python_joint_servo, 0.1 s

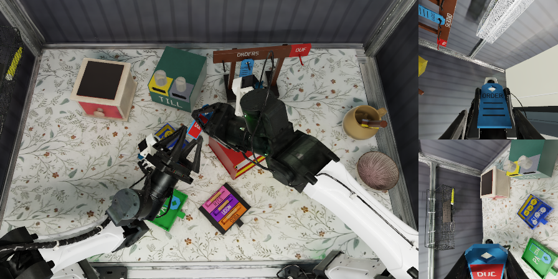R joints 39 82 78 -25 -11 66, 315 5 312, 52 70 -48, -4 -54 -84, 35. L joints -51 81 25 74 -16 -113, 282 33 291, 79 -53 30, 4 54 84, 51. Camera 1 2 928, 40 -1 -92, -1 -100 1
right.servo_j([0.685, 1.437, 1.357, -0.431, -0.191, 1.158])
right.gripper.move(0.035)
left.servo_j([-0.891, 1.408, 0.436, 1.298, -0.276, -1.969])
left.gripper.move(0.051)

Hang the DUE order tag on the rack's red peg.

right.servo_j([0.683, 1.444, 1.356, -0.432, -0.193, 1.154])
right.gripper.move(0.032)
left.gripper.move(0.052)
